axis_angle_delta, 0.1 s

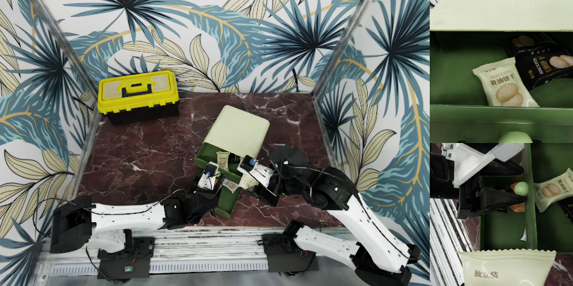R 129 -133 297, 27 56 -78, 89 -46 -3, 37. L 210 -23 183, 85 -38 -37, -42 -91 -1, 44. Camera -111 -10 962, 50 -2 -86, -3 -100 1

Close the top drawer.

right position: 1.0 0.8 0.5; rotation: 0.58 -0.79 0.18 3.5; gripper: 3.3
left position: 2.5 -2.4 0.7; rotation: -0.31 -0.17 -0.94 2.9; gripper: 4.4
